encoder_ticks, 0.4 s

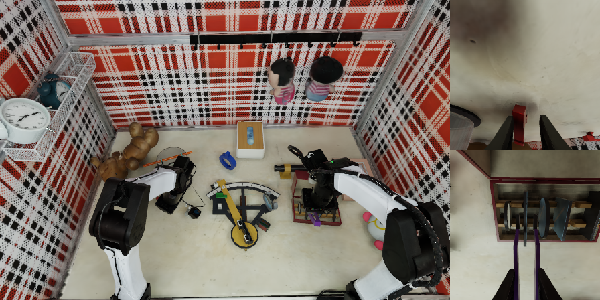R joints 15 91 64 -60 1 20, 276 -235 95, 4 -1 -100, -10 -99 1, 24. L joints -16 109 66 -44 -22 100, 344 269 25, 14 34 -93, -90 43 2, 26. Camera -124 52 898, 64 0 -77, -1 -100 -1
2224,3088,2778,1361,2060,2279,24,1869,3289,2794,1550,1801,3183,26

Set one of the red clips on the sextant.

2224,3097,2772,1377,2061,2279,22,1873,3292,2786,1577,1803,3198,27
